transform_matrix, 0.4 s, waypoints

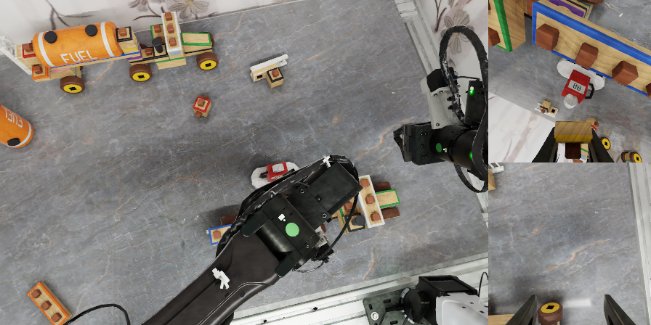R 310 -353 155, 50 -3 -87, -6 -100 0, 65. L 267 -89 148, 44 -15 -89, -30 91 -30, 30. Camera 162 7 759, 26 -6 -96, -22 -98 0
right matrix: 0.864 -0.061 0.499 0.310 -0.052 -0.998 -0.032 -0.353 0.500 0.002 -0.866 0.155; gripper: 0.065
left matrix: -0.849 -0.296 0.437 0.267 -0.395 0.906 -0.155 -0.089 -0.350 -0.304 -0.886 0.148; gripper: 0.030

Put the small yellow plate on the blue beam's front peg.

right matrix: 0.864 -0.061 0.500 0.310 -0.052 -0.998 -0.032 -0.353 0.501 0.002 -0.865 0.155
left matrix: -0.873 -0.032 0.487 0.217 -0.060 0.997 -0.043 -0.130 -0.484 -0.067 -0.872 0.154; gripper: 0.000
